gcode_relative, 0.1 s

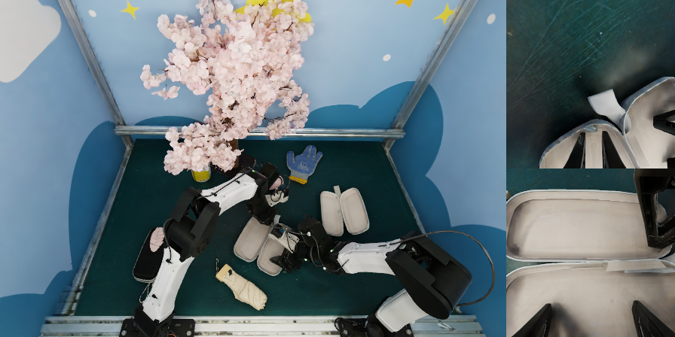R 239 -46 18, 33 63 -70, 88 -47 -2, 79. L 341 -10 26, -6 -29 -96, -79 -58 22, 14. Camera -122 67 891, 63 -3 -78, -1 -100 3

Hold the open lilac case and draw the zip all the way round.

T1 G91 G1 X0.0 Y0.0 Z0.0 A0.0 B0.0 C0.0 S79.5
T2 G91 G1 X-2.0 Y-0.1 Z-0.3 A-0.3 B-0.1 C-1.5 S13.4
